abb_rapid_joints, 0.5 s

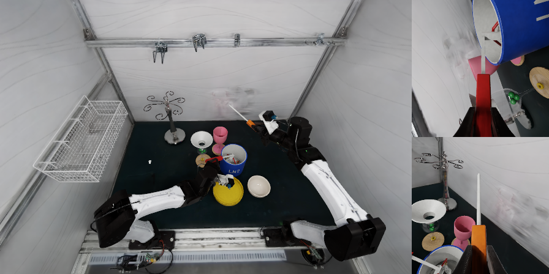R joints 9 70 67 -12 -28 -21, 374 -162 354, 76 61 -23, 65 -72 24, 18. L joints -58 80 43 14 -34 92, 291 16 194, 88 -36 -31, -18 35 -92, 18. Camera -131 64 888, 64 -1 -77, -2 -100 0
T_ROB_R: MoveAbsJ [9.1,69.8,67.3,-12.3,-28.1,-20.8], vmax, fine, tool0;
T_ROB_R: g_MoveTo 17.8;
T_ROB_L: MoveAbsJ [-58.2,79.6,42.7,14.0,-34.5,91.9], vmax, fine, tool0;
T_ROB_L: g_MoveTo 17.8;

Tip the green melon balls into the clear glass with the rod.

T_ROB_R: g_MoveTo 0.0;
T_ROB_L: MoveAbsJ [-57.6,75.9,39.5,11.8,-34.5,91.9], vmax, fine, tool0;
T_ROB_L: g_MoveTo 0.0;
